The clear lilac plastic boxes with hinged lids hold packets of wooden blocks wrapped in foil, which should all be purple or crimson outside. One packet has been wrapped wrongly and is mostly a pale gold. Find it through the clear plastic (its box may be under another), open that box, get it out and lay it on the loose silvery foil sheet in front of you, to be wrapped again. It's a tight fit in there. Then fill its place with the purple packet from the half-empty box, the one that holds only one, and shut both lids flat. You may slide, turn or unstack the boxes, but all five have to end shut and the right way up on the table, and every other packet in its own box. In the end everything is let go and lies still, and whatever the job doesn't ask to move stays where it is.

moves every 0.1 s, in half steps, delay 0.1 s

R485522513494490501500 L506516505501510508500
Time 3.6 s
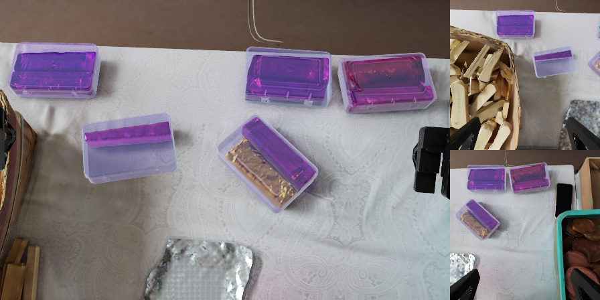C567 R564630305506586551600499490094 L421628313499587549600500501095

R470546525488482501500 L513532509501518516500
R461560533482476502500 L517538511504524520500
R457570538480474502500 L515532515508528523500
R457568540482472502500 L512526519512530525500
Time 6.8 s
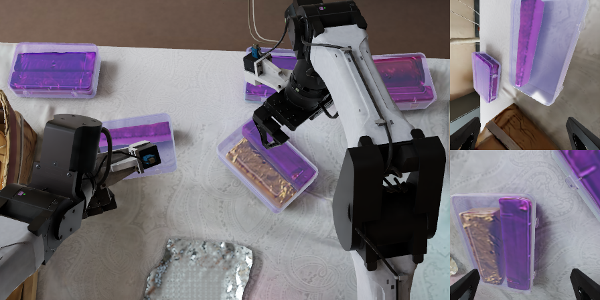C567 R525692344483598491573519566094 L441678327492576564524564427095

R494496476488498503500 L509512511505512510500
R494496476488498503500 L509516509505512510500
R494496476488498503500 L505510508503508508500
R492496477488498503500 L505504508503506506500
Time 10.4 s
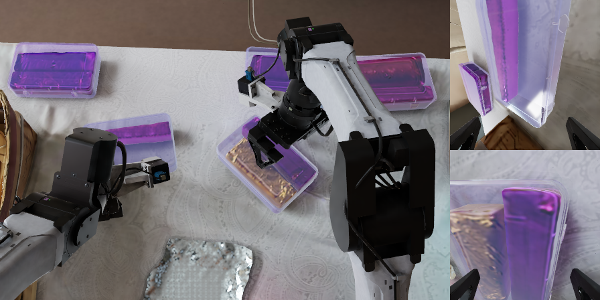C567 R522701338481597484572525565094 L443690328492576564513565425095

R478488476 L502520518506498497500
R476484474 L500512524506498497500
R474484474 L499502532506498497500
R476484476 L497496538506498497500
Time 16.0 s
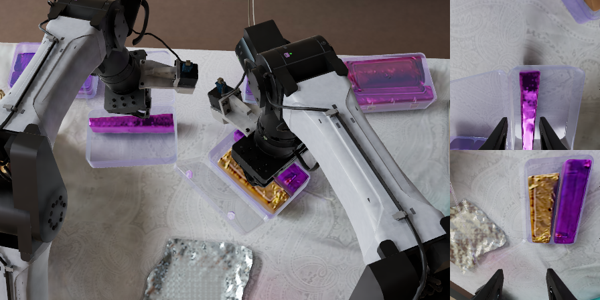C567 R513674318490599495574511567045 L460686356520598505507504400036

R522550498509498489500 L499496484490500495500
R512532505513500493500 L499496486492500495500
R508526503513500493500 L499496486492500495500
R506520501512502495500 L499496486492500495500
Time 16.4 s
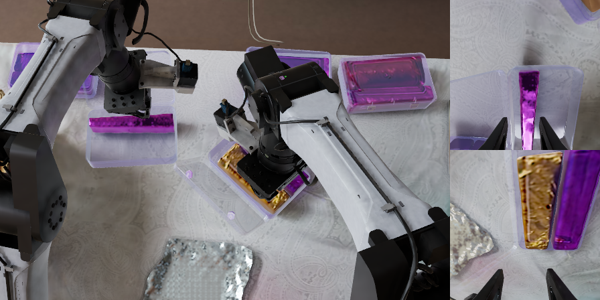C567 R517684317495600496574507567045 L460686356520598505507503400036

R504516500510502495500 L499496486492500495500
R502512498510502495500 L499496486492500495500
R504508498508502495500 L499496486492500495500
R504508496508502495500 L499496488492498495500
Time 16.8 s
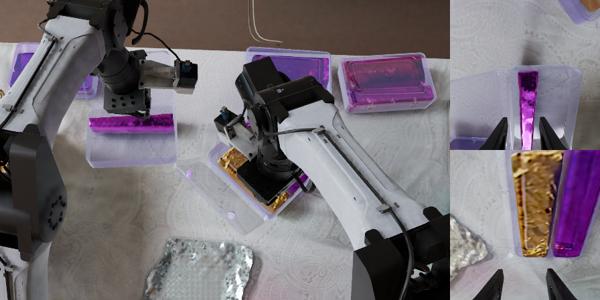C567 R517688317496600499574504567045 L460686355521598504507503400036

R504508496508502495500 L499498492494498497500
R503506494506502496500 L501502494
R504500496506502496500 L501504494
R504494496 L502504496
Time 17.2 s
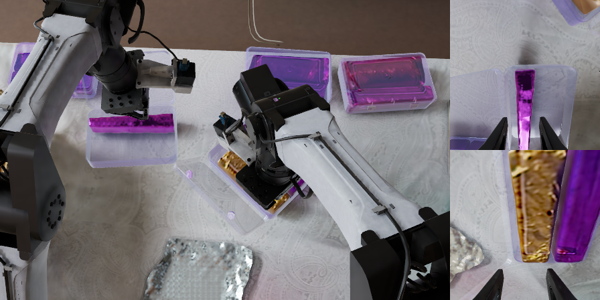C567 R517690317497600500574502567045 L460685355522597502507501400036

R505492494 L502504496
R505492492 L502502496
R505492492 L502504496
R505492492 L502502496
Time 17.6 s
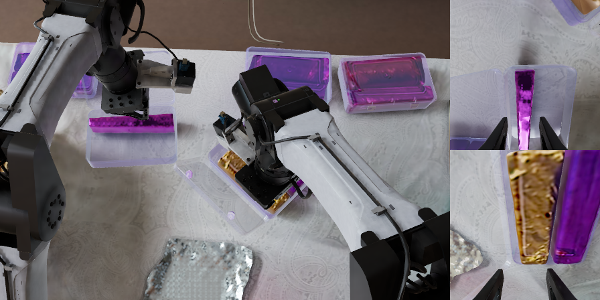C567 R517690317498600502574501567045 L460685354522597502507500400036

R505492492 L502504496
R505492494 L502504496
R503496494 L502504496
R503498494 L502504496
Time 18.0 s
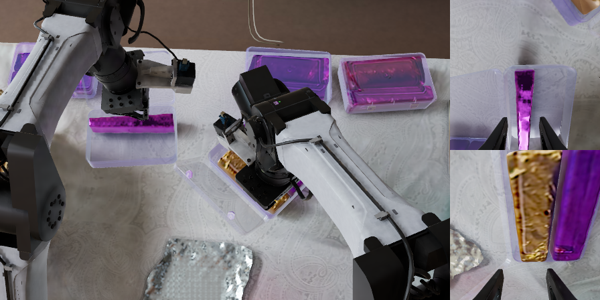C567 R517690317498600503574499567045 L460685354522597502507500400036

R503500494 L502504496
R503498494 L502504496
R501498494 L500504496
R501498494 L500504496
R501498494 L500502498
R504498496
R504498496
R504498496
R504498496
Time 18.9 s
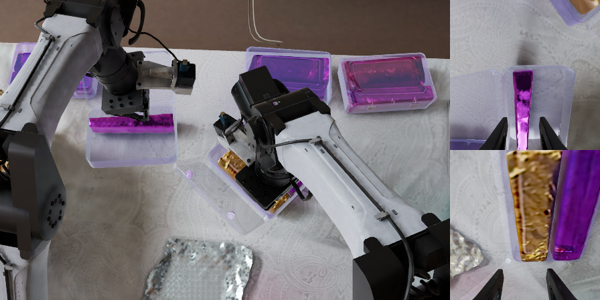C567 R517689317499600503574499567045 L460686354522597501507499400036

R504498496
R502498496
R501500494
R502500496
R502500496
R502500496
R502500496
hold
R504510500498498500500 L498510500
R506520503 L496520500
R507526507498496500500 L494530499500502500500
R505528514 L494534499
R503528516500494500500 L494532501
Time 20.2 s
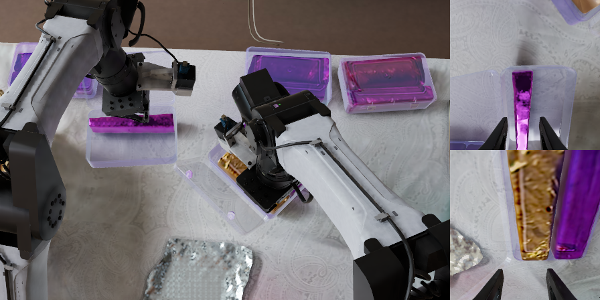C567 R517690316499600503574499567045 L460688354522597500507499400036

R505532516498494500500 L494528504
R509536515498494500500 L494528503
R511538515496494500500 L494530503
R509536513 L494526501
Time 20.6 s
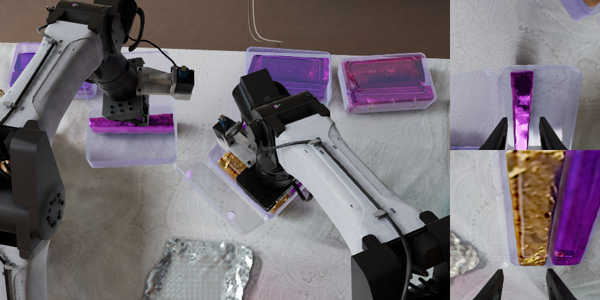C567 R517692317498600504572499569045 L459691354522597500508499400036

R507530513 L496520502
R505526510 L498514500
R505522508 L498512500
R505522508 L498512498
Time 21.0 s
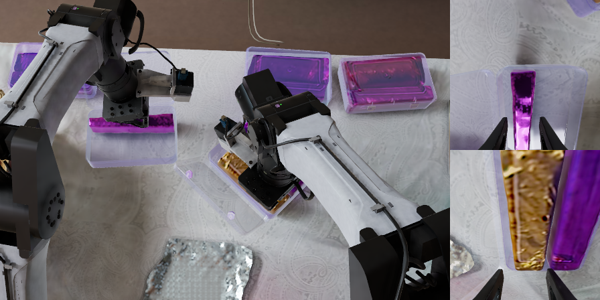C567 R518693318498600504571499570045 L459692354522597501508499400036

R504522506 L498512498
R504522506 L498512498
R506522505 L498512496
R506522505 L498512496
R506522505 L498512496
R506522505 L498510498
R506522505 L498510498
R504518504 L498508498
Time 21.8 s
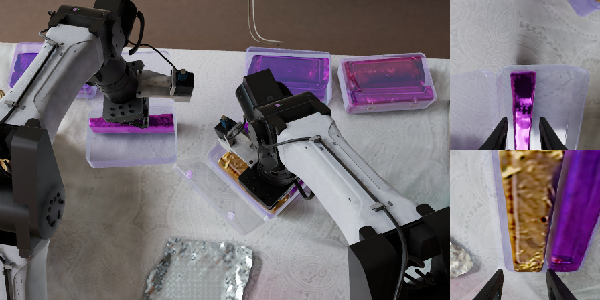C567 R518694319499600503571499570045 L459693354522597501508499400036

R500512502 L498508498
R498504502 L498508498
L498506498
L498506498
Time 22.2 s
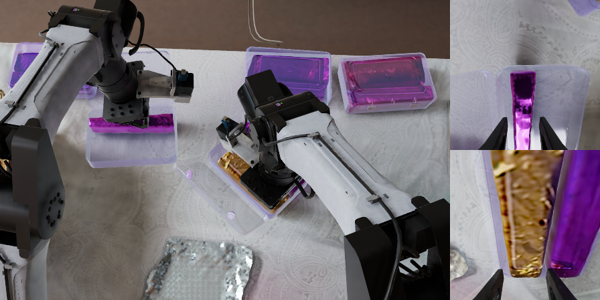C567 R519696319499600502571499570045 L459693354522597501507499400036

L498506498
L498506498
L498506498
L498506498
L498504498
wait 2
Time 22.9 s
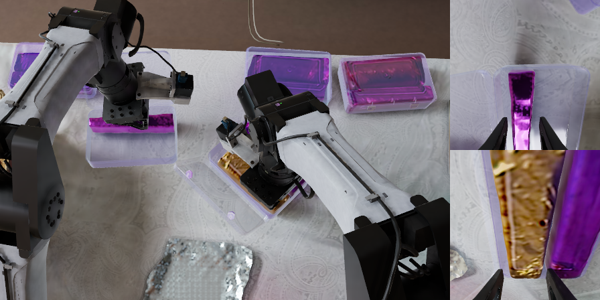C567 R519696319499600502571499570045 L458693354522597500507499400036

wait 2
R500508500 L500508500
R500518500 L500518500
R502524498 L500524502
R504528496 L500522504
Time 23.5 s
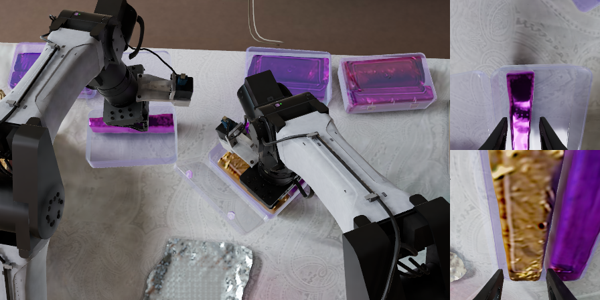C567 R519697319499600503571499570045 L458695353522597500507499400036

R504526496 L501520506502502500500
R502522498 L498522504
R502520498 L498522502
R502522498 L498522502
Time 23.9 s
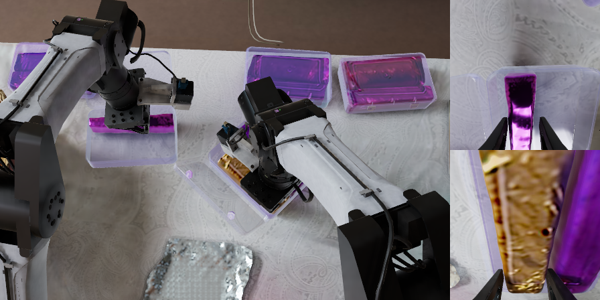C567 R519700319499600502571499570045 L458698354523597501506499400036

R502518498 L500518502
R502512498 L500512504
R502506498 L500508504
R502504496500502500460 L500504502500500500464
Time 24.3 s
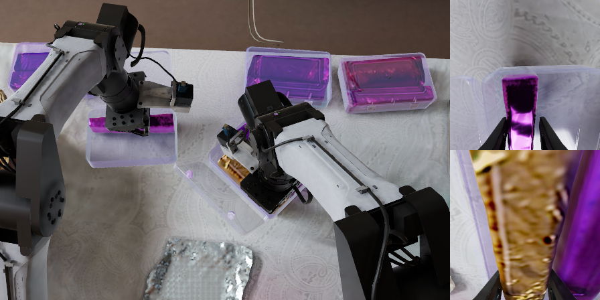C567 R519702319499600503571499570045 L458700354523597501506499400036

R504504496500502500460 L500504502500500500464
R504504496500502500461 L500504500498500500475
R504504496500502500462 L502504500498500500474
R502504496500502500462 L502504500498500500474
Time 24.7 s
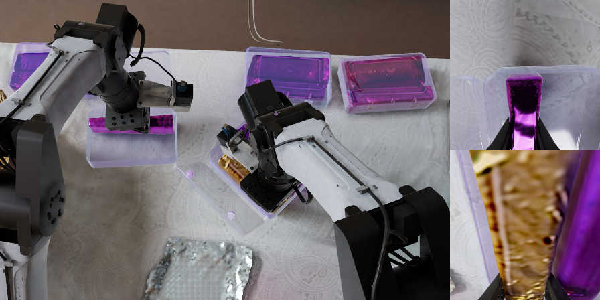C567 R519702319499600503571499570039 L458700354523597501506500400026

R502504496500502500462
R504504496
R502504496
R502504496
R502504496
R504504496
R504504496
R504504496
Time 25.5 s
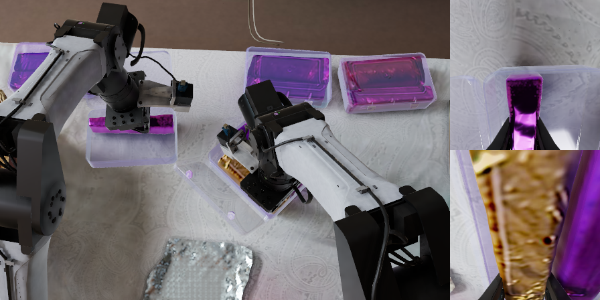C567 R519703319499600503571499570039 L458700354523597500506499400026

R504504496
R504504496
R502504496
R502480496 L500490500
R502456496 L500480500
R500432498 L500468500
R500412500 L500458500
R498390500504500502490 L500448500
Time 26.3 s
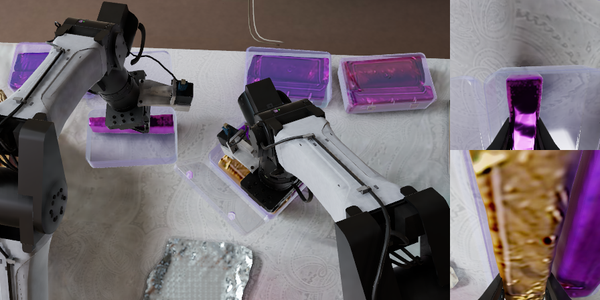C567 R519700319499600501571500570039 L458700354523597499506498400026

R497380494 L500440500
R498378482502498500490 L500442498
R500380472 L498444496
R499384464498496498490 L497446494
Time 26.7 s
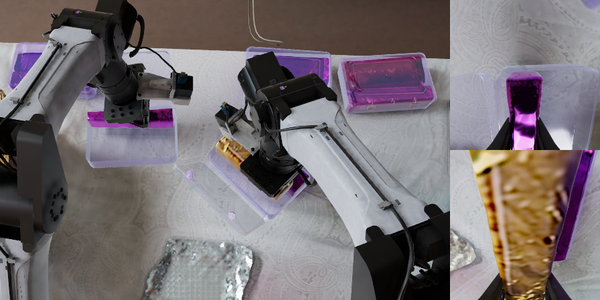C567 R518686321498600503571499570039 L458696355523597499506498400026

R503406466 L500452496
R494410454498494500490 L500448496
R487412439498490500490 L500446498
R481414437500488500490 L498444498
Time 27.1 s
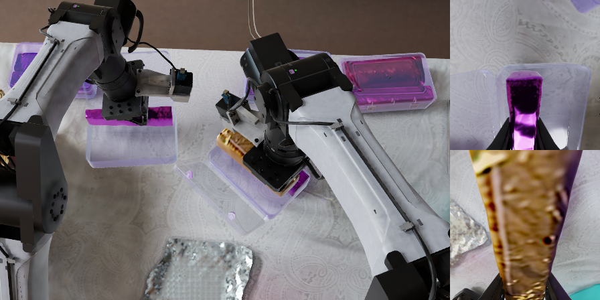C567 R519674318499600502570499571039 L458693354523597498506497400026

R472428426502484500490 L506446496504502500490
R469448416502482500490 L511448493504506500490
R466464405500478500490 L517448490504506500490
R477476424500486500490 L513454491504506500490
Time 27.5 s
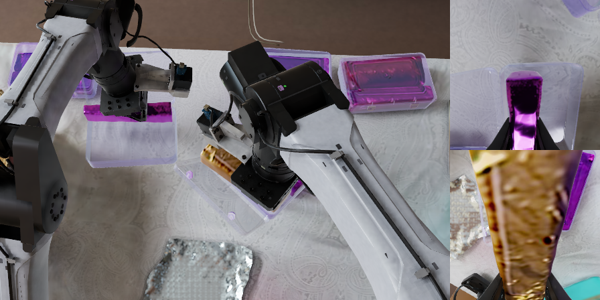C567 R514666309498600503563499578039 L458689355523597498506497400026

R478480428500486500490 L533458485504512500490
R474484426502486500490 L546460480504518500490
R466484411502482500490 L560458479504524500490
R474482428502486502490 L551460482506520499490
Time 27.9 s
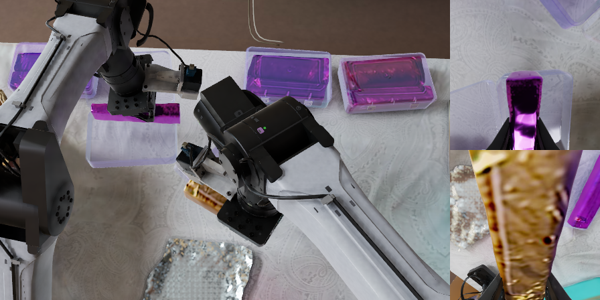C567 R509665298499600501554500584039 L464687353522597497500497400026

R476492436502484502490 L556464479504524500490
R476508436502478502490 L562468473502526500490
R479514440502478500490 L556466477502524500490
R476526458504472504490 L564468470502528500490
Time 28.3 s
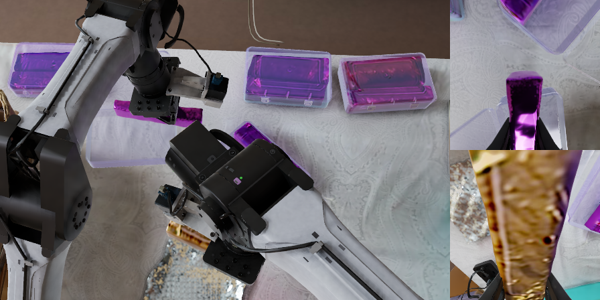C567 R504667287500600500544500590039 L474685351522597495488498401026

R480538480506470505490 L569468464502530500490
R483538489506472505490 L555470467502526500490
R480548496507468507490 L559470461502528502490
R476554502509464509490 L561472457504530504490
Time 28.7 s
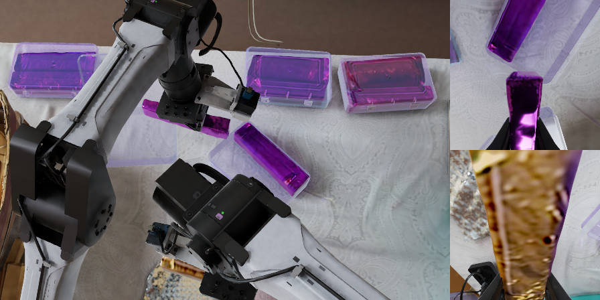C567 R503675283501600498532501595039 L485684347521597492474498404026

R480550502507468507490 L551472464504526504490
R478556506507474507490 L545476462504526506490
R477564512507482507490 L539478463507526507490
R479580512506486505490 L537480461509528509490
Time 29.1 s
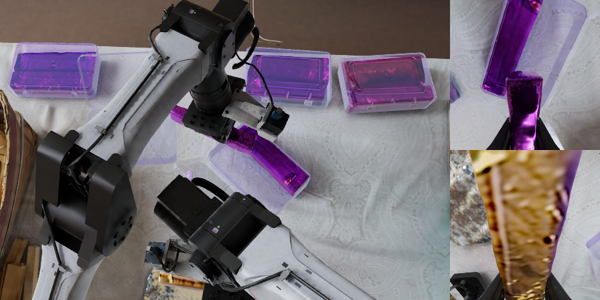C567 R501684283500600499520501598039 L496684341520597489460498408026

R481562510504490506490 L522480472509522507490
R479530512507492507490 L529480465509524509490
R479504512509494507490 L529482465509524509490
R485496507506496505490 L529482463509524509490
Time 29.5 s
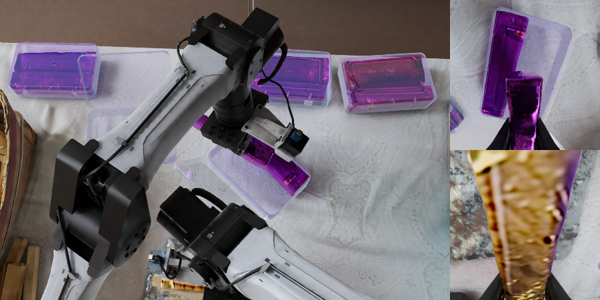C567 R500694284499600499516501599039 L503684335516598489449499414026

R490496501 L524482470509522507490
R494496499 L514488479509516509490
R496496496 L505492486511512511490
R496496496 L499498488511508511490
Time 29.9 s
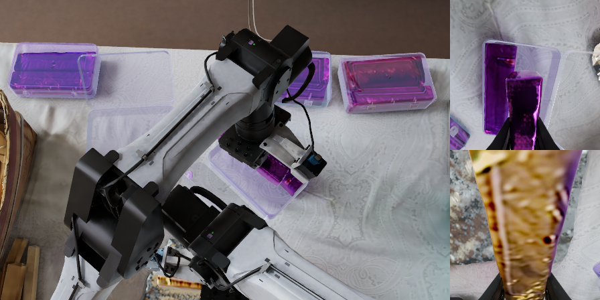C567 R499694285498600501516500599039 L509685330513599489441498420026

R496496496 L495498492511508511490
R496496496 L497496494513506509490
R496496496 L504488498515506507490
R496496496 L502490496515506507490
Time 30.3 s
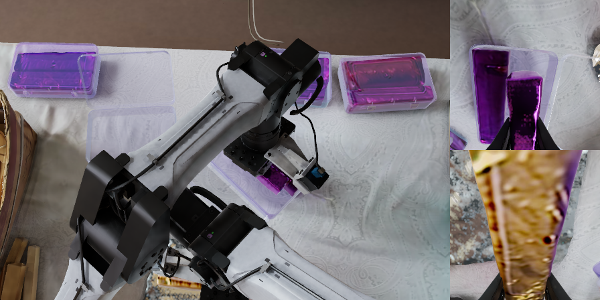C567 R499694285498600501516499599039 L510688327507599490438496422026

R498496496 L504484498514506505490
R498496498 L500480500512504503490
R500496500 L499472506512502501490
R500496500 L495470508512500501490
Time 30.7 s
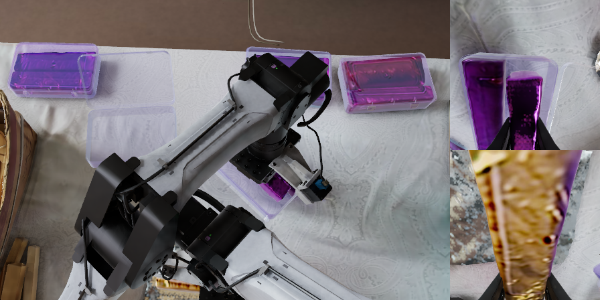C567 R499694284498600501515499599039 L511691326504600491436496424026

R500496500 L493470507510500501490
R500496500 L495468506510500499490
R500496500 L494470504508500499490
R500496500 L494468504508500499490
R500496500 L494468504508500499490
R502496500 L492468505508500499490
R502496502 L492468505508500499490
R502496502 L494468504508500499490
R500496502 L494468503508500499490
R502496502 L494468503508500499490
R502496500 L492468505508500499490
L492468505508500499490
R502496502 L494468504508500499490
R502496502 L494468503508500499490
R502496502 L494468504508500499490
R502496500 L492468505508500499490
R502496502 L492468505508500499490
L494468504508500499490
L494468503508500499490
L494468503508500499490
L494468504508500499490
L494468504508500499490
L492468505508500499490
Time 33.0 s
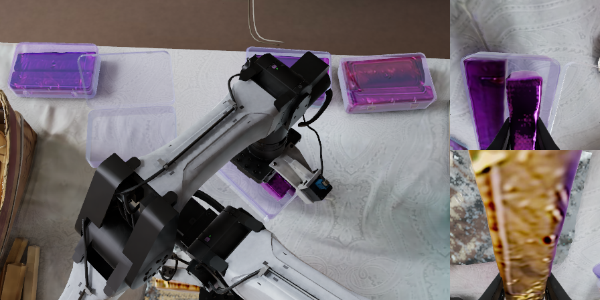C567 R498694284497600501515499599039 L511691326504600492436496424026

L492468505508500499490
L492468505508500499490
L494470503508500499490
R500512498 L500474498508502499490
R500524498 L504480496508504499490
R500530498 L508480497510506499490
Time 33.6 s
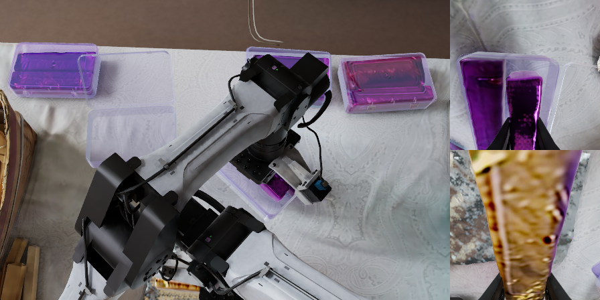C567 R498694284497600502514499599039 L511692326503600491436496424026

R498532500 L508482497510504497490
R496532504 L506484501510504497490
R494532504 L502484504510502497490
R496532504 L503480508510502497490
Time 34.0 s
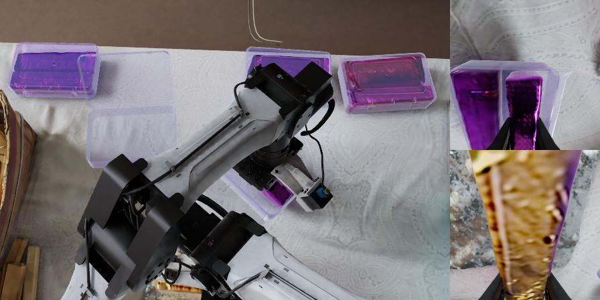C567 R499697284497600502514499599039 L512694324503600491434495425026

R496532502 L503482506510502497490
R496528502 L503482506510502497490
R498524502 L500480504510502497490
R498520502 L503472506510502497490
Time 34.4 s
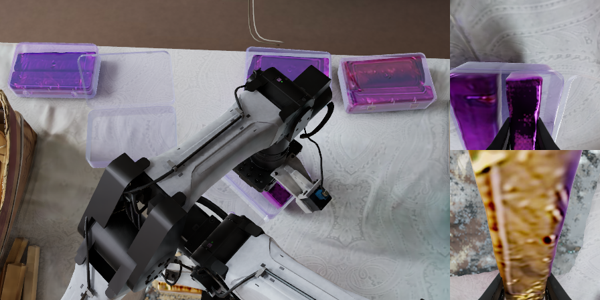C567 R499699284497600502514498599039 L512696324502600491434495425026

R498518502 L503468508510502495490
R500516500 L505464508510502495490
R500516500 L503464508510502495490
R500516498 L503464506510502497490
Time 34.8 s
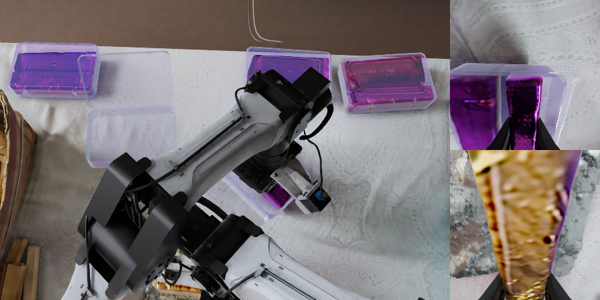C567 R498699284496600503514498599039 L512697324503600492434496425026

R500516498 L503464506508502497490
R502516500 L501464506508502497490
R502516500 L501464506508502497490
R502516500 L500464504508502497490
R500516498 L501464506508502497490
R500516498 L501464506508502497490
R500514498 L500464504508502497490
R500512500 L501464506508502497490
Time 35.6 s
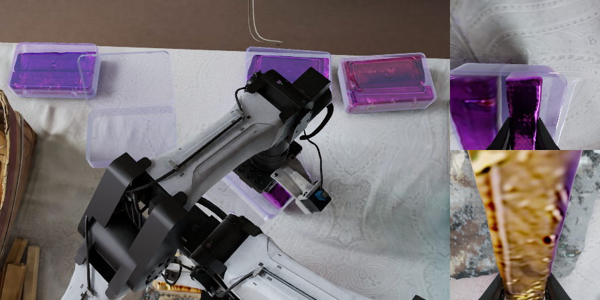C567 R498700284497600502514498599039 L512697325503600492434496425026

R500510500 L501464506508502497490
R500508500 L501464506508502497490
R500508500 L500464504508502497490
R500508500 L501464506508502497490
R500508500 L502464504508502497490
R500508500 L502464504508502497490
R502508500 L502464504508502497490
R500508500 L502464504508502497490
R500506500 L500464504508500497490
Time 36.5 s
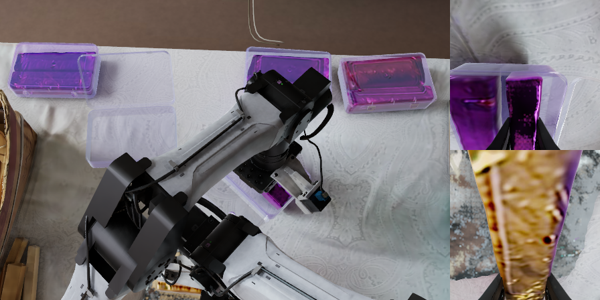C567 R498701284497600502514498599039 L512697325502600492434496425026

R500506500 L500468504506500497490
R500506500 L500476502
R500506500 L500488502
R500506500 L498492500
